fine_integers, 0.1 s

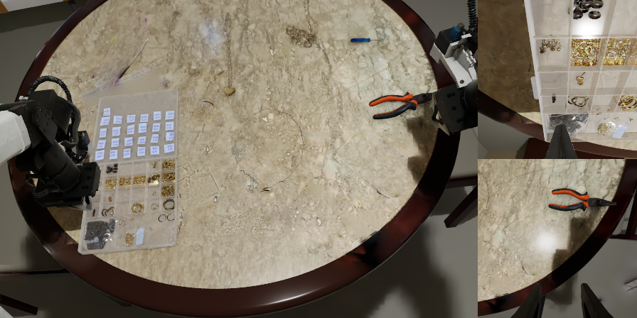R 420 -287 168, 39 14 -91, 34 -94 0, 40. L 304 345 54, -7 -2 -100, 12 -99 1, 0. Camera 10 -17 727, 50 10 -86, 5 -99 -9
42029,-28715,16774,-29598,-5211,-6389,4001,30448,34537,5381,31162,1873,-1088,0

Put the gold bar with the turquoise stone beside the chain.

42022,-28691,16803,-29593,-5219,-6388,4036,30744,34978,5000,31295,1887,-288,0
